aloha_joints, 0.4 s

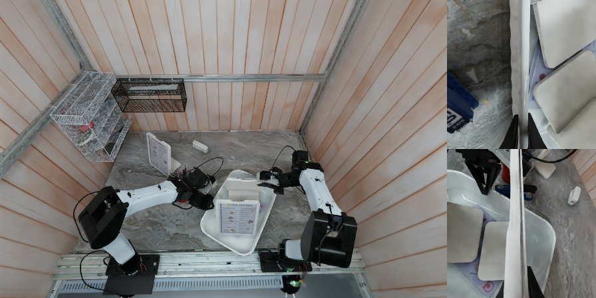R joints -11 79 59 -61 -52 -99, 269 -219 175, 23 76 -61, 96 -8 27, 14. L joints -47 97 59 -29 19 -24, 215 -3 63, 1 -48 -88, -46 -78 43, 10. Camera -119 -61 883, 63 0 -77, -2 -100 -1
[-0.813, 1.693, 1.028, -0.513, 0.337, -0.413, 0.11, -0.185, 1.383, 1.029, -1.063, -0.904, -1.732, 0.15]

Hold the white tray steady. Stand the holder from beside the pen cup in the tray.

[-0.813, 1.693, 1.028, -0.513, 0.337, -0.413, 0.04, -0.193, 1.370, 1.039, -1.071, -0.922, -1.730, 0.57]
